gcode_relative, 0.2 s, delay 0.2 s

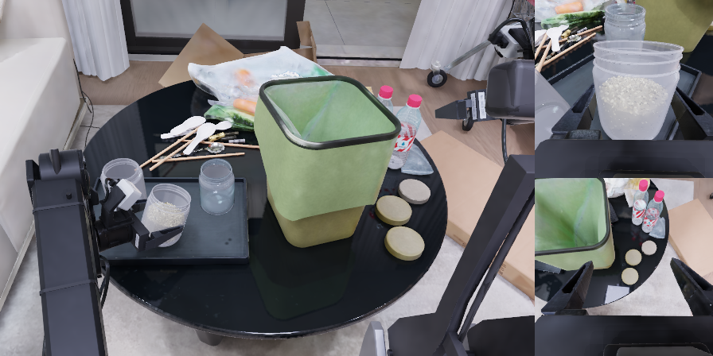R 417 -156 369, 74 18 -65, 23 -97 0, 100. L 442 351 70, 62 -75 -24, -77 -64 0, 86. Camera -130 191 719, 73 -5 -68, -1 -100 6

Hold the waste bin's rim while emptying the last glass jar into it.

T1 G91 G1 X0.0 Y0.0 Z0.0 A0.0 B0.0 C0.0 S101.0
T2 G91 G1 X-2.6 Y3.4 Z-2.0 A0.0 B0.0 C0.0 S83.5
